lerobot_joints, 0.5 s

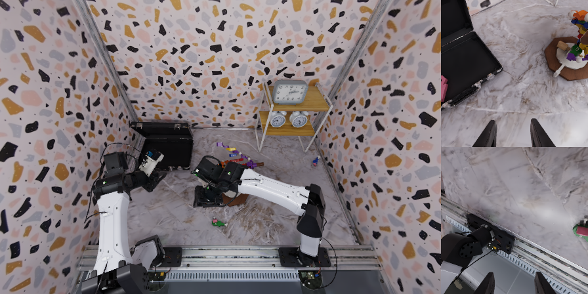R joints 64 110 104 -60 -18 56, 149 127 185, -11 47 -87, 18 -86 -49, 36. L joints 20 59 60 -58 38 45, 257 288 240, 62 -45 -64, -60 -80 -2, 34. Camera -129 62 879, 64 -2 -77, 0 -100 2
{"right_j1.pos": 63.7, "right_j2.pos": 109.7, "right_j3.pos": 103.8, "right_j4.pos": -60.1, "right_j5.pos": -18.5, "right_j6.pos": 56.0, "right_grip.pos": 38, "left_j1.pos": 19.8, "left_j2.pos": 58.5, "left_j3.pos": 60.2, "left_j4.pos": -58.1, "left_j5.pos": 38.3, "left_j6.pos": 45.2, "left_grip.pos": 37}

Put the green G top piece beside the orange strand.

{"right_j1.pos": 66.1, "right_j2.pos": 112.1, "right_j3.pos": 103.0, "right_j4.pos": -60.8, "right_j5.pos": -15.5, "right_j6.pos": 58.6, "right_grip.pos": 39, "left_j1.pos": 19.8, "left_j2.pos": 58.5, "left_j3.pos": 60.2, "left_j4.pos": -58.1, "left_j5.pos": 38.1, "left_j6.pos": 45.2, "left_grip.pos": 37}
